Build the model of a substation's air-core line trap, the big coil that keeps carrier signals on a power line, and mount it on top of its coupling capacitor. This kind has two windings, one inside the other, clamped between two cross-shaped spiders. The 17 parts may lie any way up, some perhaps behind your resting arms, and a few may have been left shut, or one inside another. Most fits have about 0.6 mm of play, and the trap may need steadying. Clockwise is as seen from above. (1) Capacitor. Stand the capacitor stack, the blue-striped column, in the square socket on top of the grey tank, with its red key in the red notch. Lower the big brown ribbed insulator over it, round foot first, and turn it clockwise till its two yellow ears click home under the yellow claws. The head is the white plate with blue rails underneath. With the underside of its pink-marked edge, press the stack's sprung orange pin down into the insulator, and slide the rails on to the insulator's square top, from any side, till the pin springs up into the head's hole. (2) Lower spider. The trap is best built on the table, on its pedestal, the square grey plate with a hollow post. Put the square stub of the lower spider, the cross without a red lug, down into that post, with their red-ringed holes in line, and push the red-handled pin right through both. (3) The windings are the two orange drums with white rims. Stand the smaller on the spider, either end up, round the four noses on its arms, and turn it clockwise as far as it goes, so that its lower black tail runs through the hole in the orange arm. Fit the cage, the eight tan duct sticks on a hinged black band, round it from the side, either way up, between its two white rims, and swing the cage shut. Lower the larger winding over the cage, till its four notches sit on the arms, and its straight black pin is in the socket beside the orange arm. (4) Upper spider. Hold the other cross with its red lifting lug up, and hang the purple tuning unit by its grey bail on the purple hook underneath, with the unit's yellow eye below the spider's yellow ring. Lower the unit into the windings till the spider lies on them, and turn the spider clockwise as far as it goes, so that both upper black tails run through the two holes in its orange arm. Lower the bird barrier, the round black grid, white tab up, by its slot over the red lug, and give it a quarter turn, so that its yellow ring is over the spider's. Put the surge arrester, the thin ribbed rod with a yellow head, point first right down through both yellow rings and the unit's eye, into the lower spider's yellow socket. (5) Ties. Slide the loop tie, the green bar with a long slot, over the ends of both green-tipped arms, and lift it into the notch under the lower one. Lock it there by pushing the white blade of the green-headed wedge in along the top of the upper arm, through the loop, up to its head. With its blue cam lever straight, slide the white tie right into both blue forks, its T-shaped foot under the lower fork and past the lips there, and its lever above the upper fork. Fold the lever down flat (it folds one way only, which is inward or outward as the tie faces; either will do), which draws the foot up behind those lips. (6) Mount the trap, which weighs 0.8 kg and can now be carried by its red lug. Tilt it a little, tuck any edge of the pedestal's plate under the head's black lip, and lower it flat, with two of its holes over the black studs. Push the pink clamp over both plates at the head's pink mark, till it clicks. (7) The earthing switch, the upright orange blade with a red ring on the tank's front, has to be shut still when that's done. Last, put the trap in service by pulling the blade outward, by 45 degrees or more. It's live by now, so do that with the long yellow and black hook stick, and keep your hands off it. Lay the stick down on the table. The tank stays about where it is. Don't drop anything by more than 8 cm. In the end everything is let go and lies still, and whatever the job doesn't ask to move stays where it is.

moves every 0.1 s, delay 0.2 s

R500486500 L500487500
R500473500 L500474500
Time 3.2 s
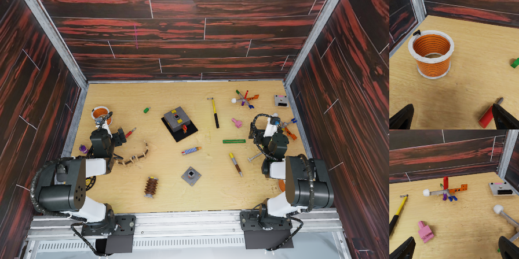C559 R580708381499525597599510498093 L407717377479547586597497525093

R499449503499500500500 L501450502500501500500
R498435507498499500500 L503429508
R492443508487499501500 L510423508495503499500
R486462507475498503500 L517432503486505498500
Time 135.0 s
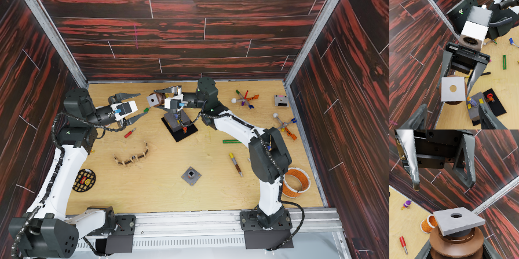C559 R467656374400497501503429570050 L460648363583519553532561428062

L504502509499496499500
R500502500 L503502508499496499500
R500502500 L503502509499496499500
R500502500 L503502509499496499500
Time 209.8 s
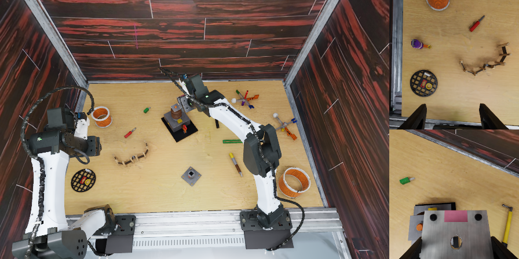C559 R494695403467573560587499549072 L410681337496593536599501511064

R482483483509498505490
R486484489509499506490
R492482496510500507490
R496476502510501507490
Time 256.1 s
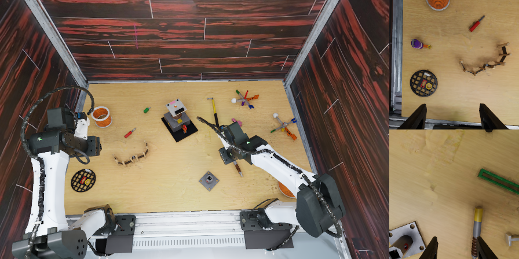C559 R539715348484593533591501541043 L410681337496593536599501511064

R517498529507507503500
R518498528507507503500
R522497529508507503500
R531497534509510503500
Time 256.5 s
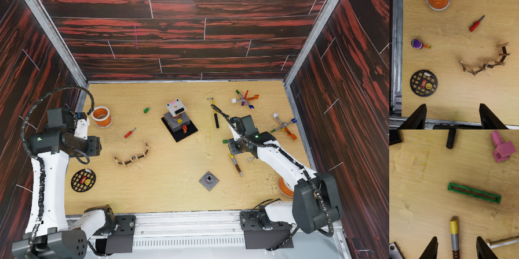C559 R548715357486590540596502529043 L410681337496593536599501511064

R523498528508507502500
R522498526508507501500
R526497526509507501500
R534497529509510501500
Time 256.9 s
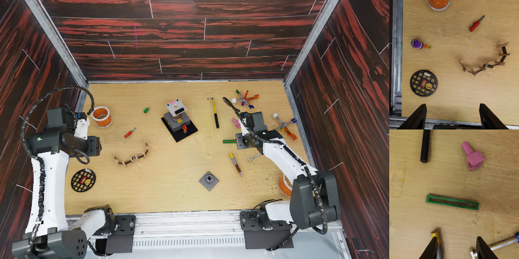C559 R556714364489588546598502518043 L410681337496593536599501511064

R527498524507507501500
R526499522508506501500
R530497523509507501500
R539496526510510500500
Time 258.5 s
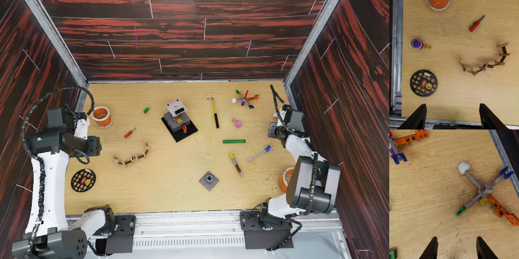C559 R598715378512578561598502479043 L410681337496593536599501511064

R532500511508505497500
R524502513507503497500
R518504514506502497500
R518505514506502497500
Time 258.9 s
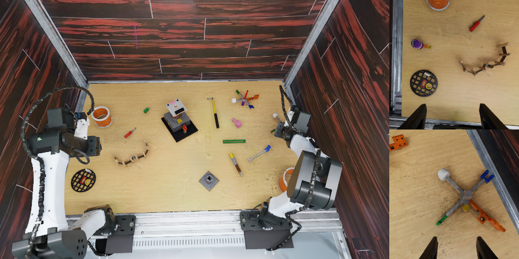C559 R607716379518576563596501472043 L410681337496593536599501511064

R518502514506502497500
R517499513507501497500
R514497512506501497500
R510497513506500497500
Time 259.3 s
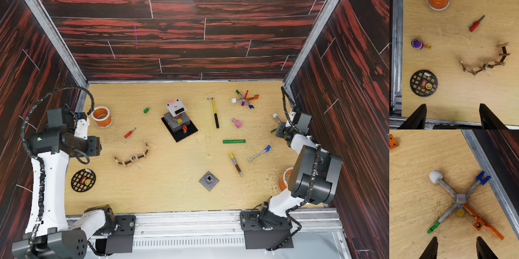C559 R611719381520575563595501469043 L410681337496593536599501511064

R507499515505499498500
R507500516505499498500
R506501516505499498500
R505499514505499498500
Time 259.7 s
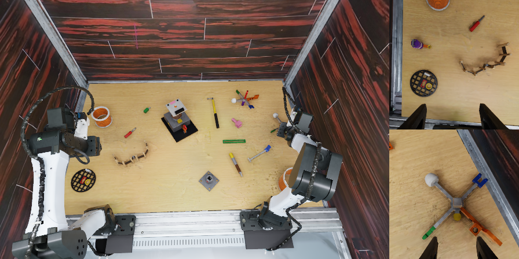C559 R612720382521575563595501469043 L410681337496593536599501511064

R505497512505499498500
R505495511505499498500
R504495510505499498500
R503496510505499498500
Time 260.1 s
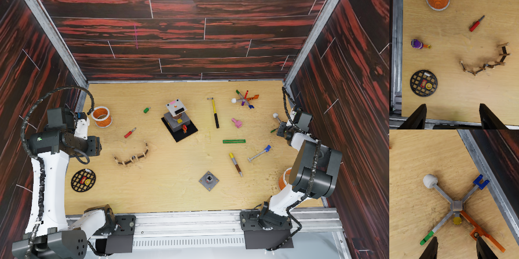C559 R613722383521575563595501469043 L410681337496593536599501511064

R503497509505499498500
R504497509504499498500
R504497508504499498500
R503498508504499498500
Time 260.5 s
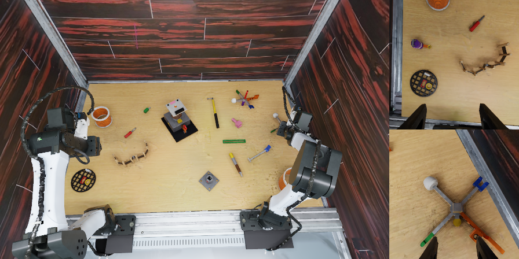C559 R613721384521574564595501469043 L410681337496593536599501511064

R503498508504499498500
R503498508504499498500
R504498507504499498500
R504498507503499498500
R503499506503499499500
R502499506
R502498506
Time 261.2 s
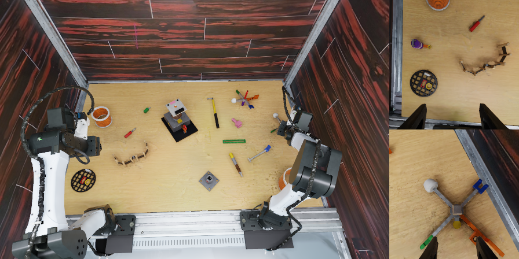C559 R613721384521573565595500469043 L410681337496593536599501511064

R502498506
R502498506503499499500
R502497506503499499500
R502498505503499499500
R502498505
R502498505
R502498505
R502498505
R502499504
R502499502
R501499501
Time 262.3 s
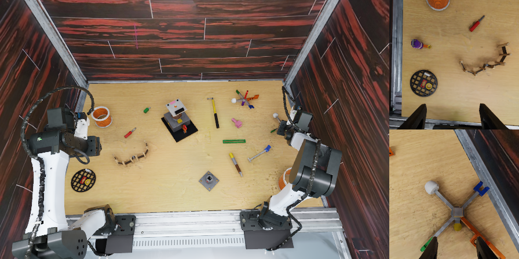C559 R613721385521572566595500470043 L410681337496593536599501511064

hold
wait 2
R505507506501501499500
R509513512
R509513512
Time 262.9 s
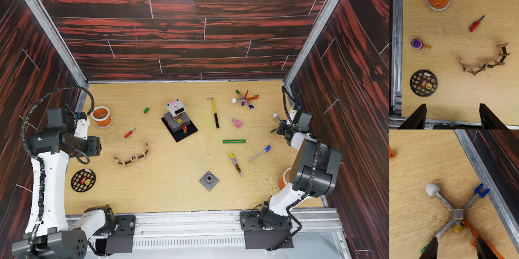C559 R613721386521571567595500470043 L410681337496593536599501511064

R508510513
R506503514503501498500
R506502516503501498500
R504502512502501498500
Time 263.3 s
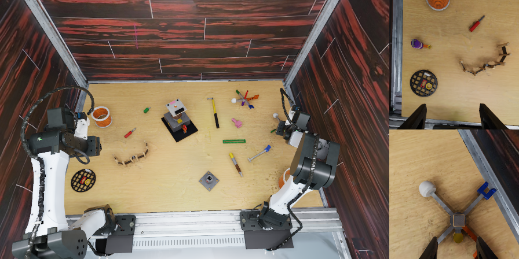C559 R615726389520572566595500470043 L410681337496593536599501511064

R504502509
R504502508
R504503509
R504504509
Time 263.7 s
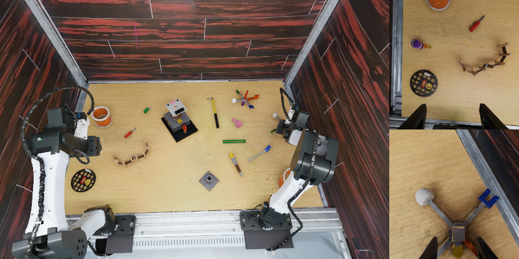C559 R616728392521571567595500470043 L410681337496593536599501511064

R504503508
R503502507
R503500505
R502499504
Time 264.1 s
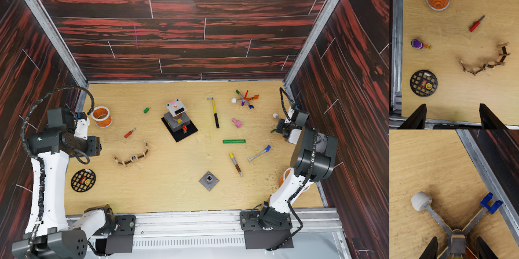C559 R617730394521571567595500470043 L410681337496593536599501511064

R502499503
R502499502
R501499502
R501499502
R501499502
hold
hold
R501499501
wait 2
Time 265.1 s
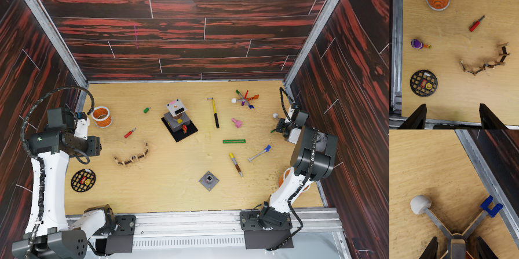C559 R617730395521570568595500470043 L410681337496593536599501511064

R501501500500501500460
R501501500500501500460
R501500500500500500479
R500500500500500500487
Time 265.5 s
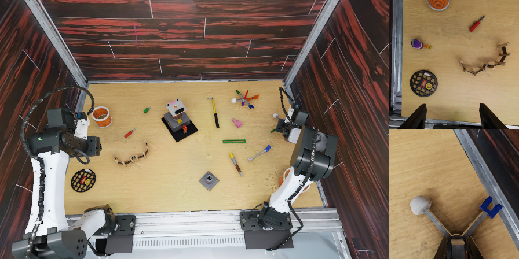C559 R617730395522570568595500470018 L410681337496593536599501511064

R500500500500500500487
R500500500500500500487
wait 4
R500496500 L504497504501504501467
R500492500 L509493509502508503467
R500482500 L516492516504515506483
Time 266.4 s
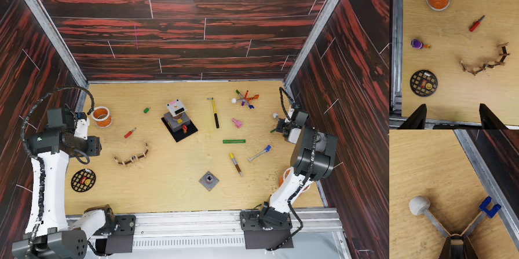C559 R617730395522570568595500470014 L410681337496593536599501510056

R500472500 L520491523505519509500
R499458502 L521492527507521510500
R498445505502499500490 L522492529508522511500
R498450505503499500490 L514492524508516509500
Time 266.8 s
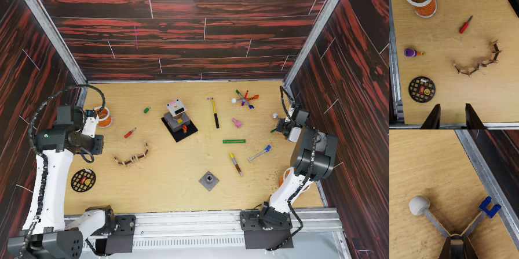C559 R617729395521572566595500470014 L416681340498593538600504495031

R489453503502499504490 L513492522508514508500
R480459499500498509490 L514492521509513508500
R473457499499498512490 L518493522509515508500
R463457499499497517490 L523494523509517508500
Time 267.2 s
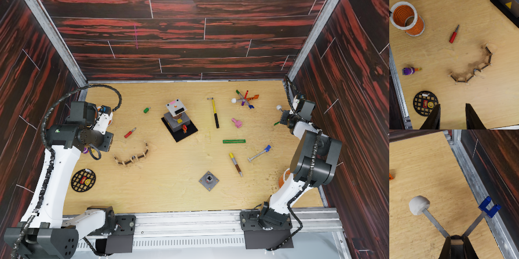C559 R617716397521570568595500470014 L422681345499591542597512477031

R456460497499497520490 L525496523509517509500
R458471494498497520490 L522496521508515508500
R454481491497498522490 L525496520509516508500
R452485489496498524490 L528496520510517509500
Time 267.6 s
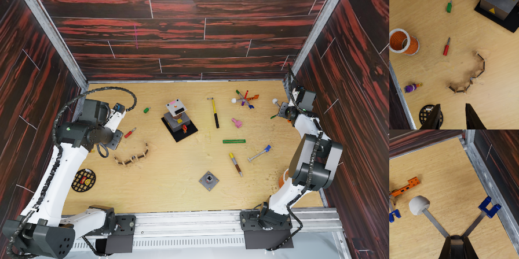C559 R608706399510573567595512472014 L431680350502588547590519461031

R459485490497499520490 L524497517509514507500
R456482491497499521490 L528498516509515507500
R454481491497499522490 L531499516510516508500
R461481492498499519490 L526501513508514507500
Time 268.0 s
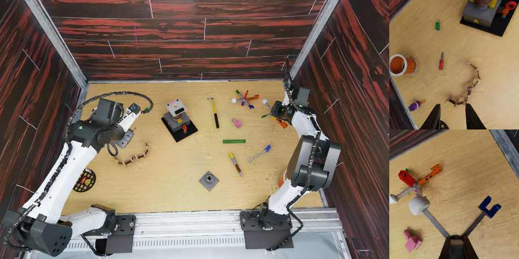C559 R597706397495578562592528472014 L440679354505585552580528447031

R458483490496499521490 L530501512509515507500
R456484488495500522490 L533500512510515507500
R463484489495500519490 L530500511509513506500
R459486487494499520490 L533500509510514506500
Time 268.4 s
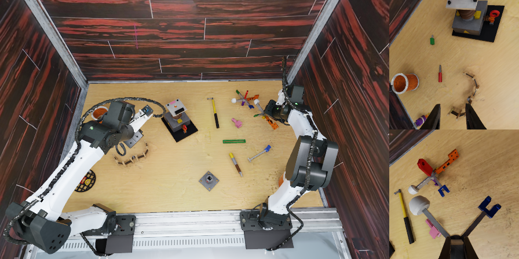C559 R586705396482580558586541470014 L449680356509582556569536437031

R458487486493500521490 L535500508511515506500
R464488487493500519490 L531500507510513506500
R461489485492499520490 L535500504510514505500
R460490484490500521490 L537499503511514505500
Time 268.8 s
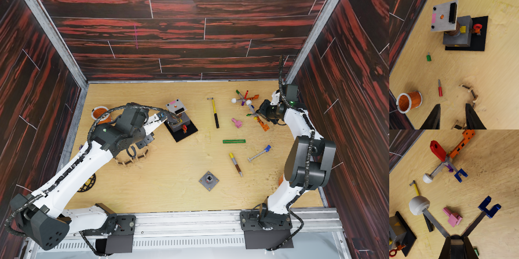C559 R575705394470580552578552466014 L461680357515579560555543429031

R463491484491500519490 L534499502511513504500
R461493483489500520490 L537499500511514504500
R461494481488500520490 L538499499512514504500
R465496481487500519490 L537498499512513504500
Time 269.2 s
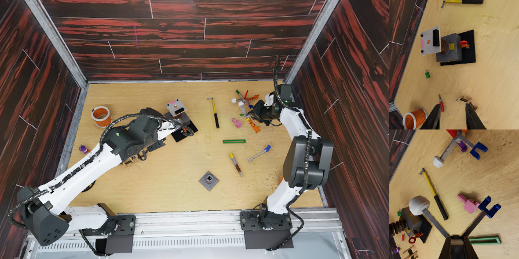C559 R566705391459578546570560461014 L472681355522575562540551424031

R464497479486499519490 L538498496512513503500
R464499477484499519490 L538498494512513503500
R465500477484500519490 L537498493512512502500
R465500476483500519490 L539498490512513502500
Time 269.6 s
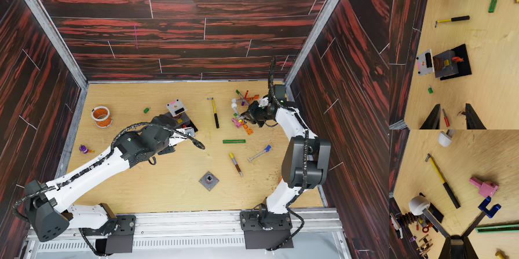C559 R557704388448576540561565455014 L484681352529572564525558423031

R466500475482500519490 L539498489513513501500
R467502474482500518490 L538497488513513501500
R467503472480500518490 L538498485513513500500
R467503470479499518490 L539497484513512500500
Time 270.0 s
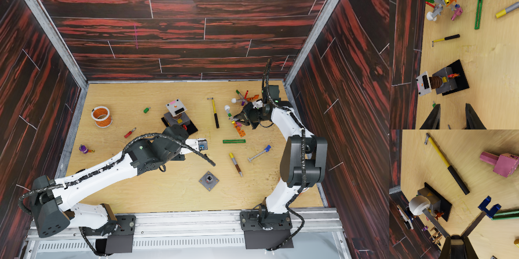C559 R549704385439573532552567447014 L496682346537567564510565425031

R469503469479499518490 L537497483512512500500
R466503465476500519490 L537498483512511499500
R464502462473500519490 L536498482512511499500
R462501460470500520490 L531499487510509498500
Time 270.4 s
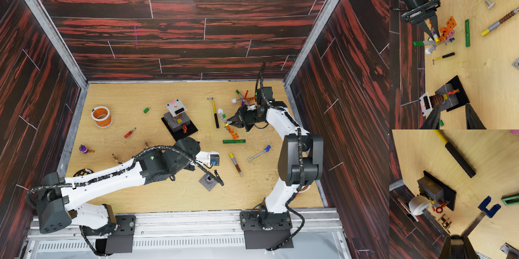C559 R541705380431569523544565438014 L508683339546563563497572431031

R462500459469500520490 L526500493509506498500
R464499458467500520490 L515498501507502497500
R467497458467500519490 L509497504505500497500
R476495466473500515490 L505496503504500497500
